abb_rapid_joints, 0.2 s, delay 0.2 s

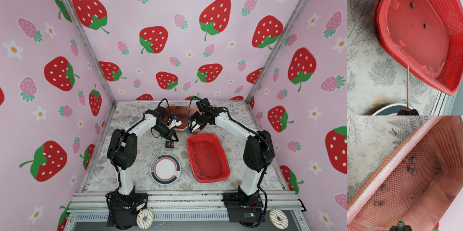R joints 28 107 90 -41 -12 -106, 408 -53 148, 37 42 -83, 57 60 56, 6. L joints -23 110 86 -61 47 17, 296 44 131, -24 -70 -67, -58 -45 68, 4. Camera -124 63 878, 63 0 -77, -1 -100 0
T_ROB_R: MoveAbsJ [27.6,106.7,89.9,-40.9,-11.7,-106.1], vmax, fine, tool0;
T_ROB_R: g_MoveTo 5.8;
T_ROB_L: MoveAbsJ [-23.4,110.1,86.3,-61.4,47.2,17.3], vmax, fine, tool0;
T_ROB_L: g_MoveTo 4.4;

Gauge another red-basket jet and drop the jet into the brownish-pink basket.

T_ROB_R: MoveAbsJ [23.1,115.6,100.6,-42.7,-6.5,-110.2], vmax, fine, tool0;
T_ROB_R: g_MoveTo 3.4;
T_ROB_L: MoveAbsJ [-23.0,110.2,86.2,-65.5,49.2,16.9], vmax, fine, tool0;
T_ROB_L: g_MoveTo 0.0;
